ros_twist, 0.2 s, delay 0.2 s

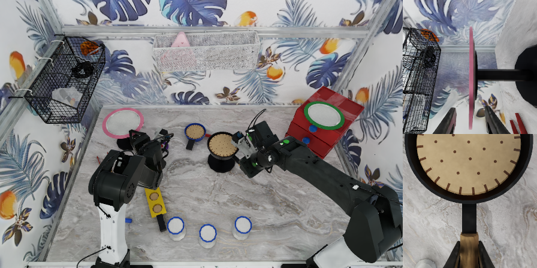R 322 -104 140, 34 27 -90, 61 -79 -1, 20. L 477 322 124, 77 64 -1, 0 -1 -100, 37. Camera -116 58 874, 62 -1 -78, -1 -100 1

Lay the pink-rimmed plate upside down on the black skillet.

right_twist: {linear: {x: 0.007, y: 0.001, z: 0.000}, angular: {x: 0.02, y: -0.02, z: 0.00}}
right_gripper: {position: 0.056}
left_twist: {linear: {x: 0.000, y: 0.000, z: 0.000}, angular: {x: 0.00, y: 0.00, z: 0.00}}
left_gripper: {position: 0.000}
